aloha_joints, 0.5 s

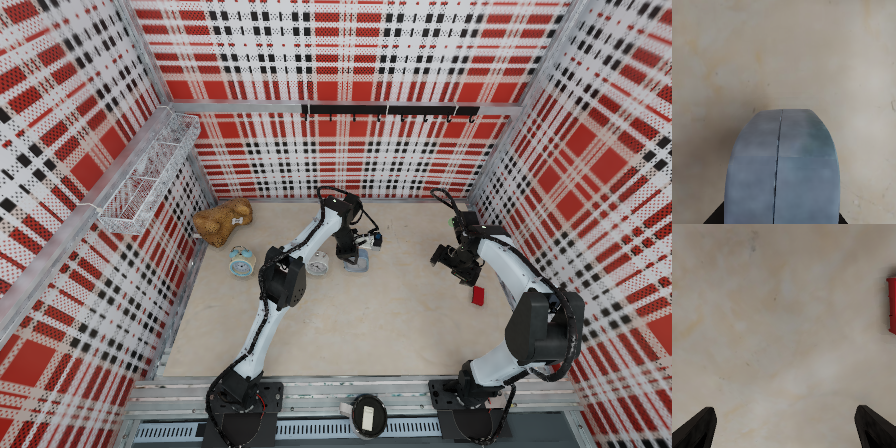R joints 0 92 73 -62 0 37, 318 -304 121, 16 0 -99, -60 -80 -9, 92. L joints -32 139 136 -79 19 62, 391 -8 98, -8 -34 -94, -99 11 5, 39. Camera -123 76 888, 64 -2 -77, -2 -100 2
[-0.562, 2.431, 2.366, -1.383, 0.328, 1.084, 0.43, -0.006, 1.600, 1.275, -1.085, 0.002, 0.649, 1.00]

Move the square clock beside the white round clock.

[-0.541, 2.423, 2.227, -1.235, 0.313, 0.995, 0.00, -0.006, 1.600, 1.275, -1.085, 0.001, 0.649, 1.00]
